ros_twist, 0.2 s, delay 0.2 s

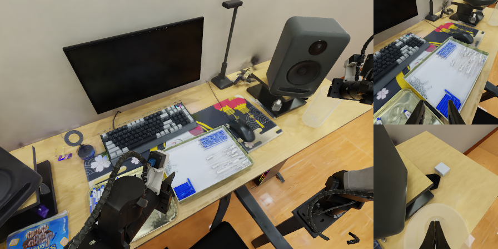R 277 -681 181, 59 -53 -61, -67 -74 0, 3. L 273 19 168, 54 -73 -43, -80 -59 0, 31. Camera 53 77 644, 56 -30 -77, -48 -88 0

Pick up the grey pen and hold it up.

right_twist: {linear: {x: 0.001, y: -0.003, z: 0.000}, angular: {x: 0.00, y: 0.00, z: 0.00}}
right_gripper: {position: 0.032}
left_twist: {linear: {x: 0.000, y: 0.000, z: 0.000}, angular: {x: 0.00, y: 0.00, z: 0.00}}
left_gripper: {position: 0.032}
